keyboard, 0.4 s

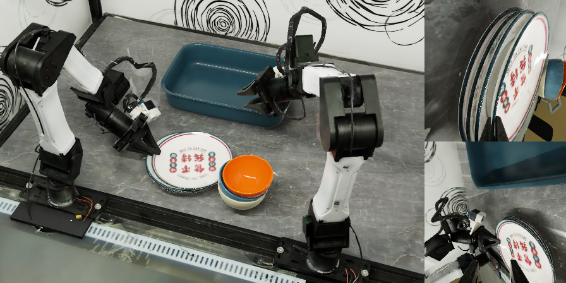R 84 916 1084, -72 58 39, 50 82 -29, 30. L -138 1044 1034, 77 58 -27, 55 -81 -19, 3. Camera 1089, 0 70 71, 100 0 0

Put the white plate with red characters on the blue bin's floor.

R> x1 L> a9 r31 w4 x3
